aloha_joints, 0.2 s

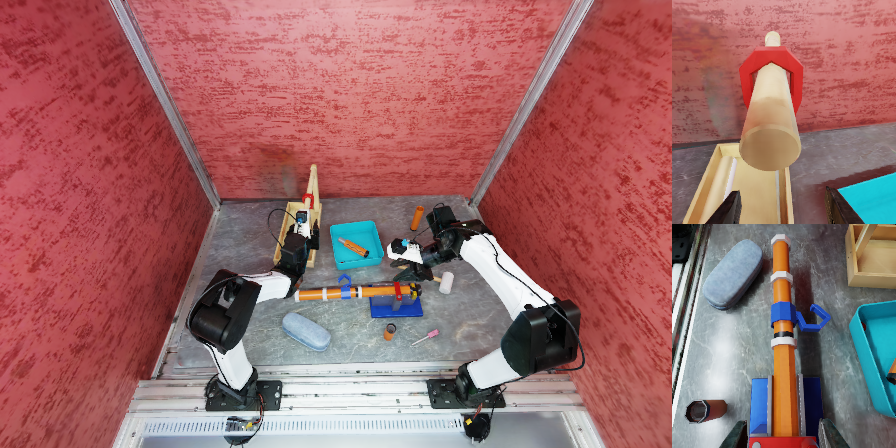R joints 12 89 79 -69 -45 -74, 273 -123 206, -1 72 -70, 100 2 0, 42. L joints -24 102 47 49 -17 -1, 475 142 186, 99 -13 -9, -13 -99 -1, 49. Camera -116 51 888, 64 0 -77, -1 -100 0
[-0.422, 1.777, 0.820, 0.862, -0.304, -0.023, 0.52, 0.212, 1.551, 1.377, -1.206, -0.794, -1.300, 0.45]

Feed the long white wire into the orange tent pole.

[-0.413, 1.785, 0.839, 0.898, -0.328, -0.030, 0.52, 0.212, 1.551, 1.377, -1.206, -0.794, -1.300, 0.45]
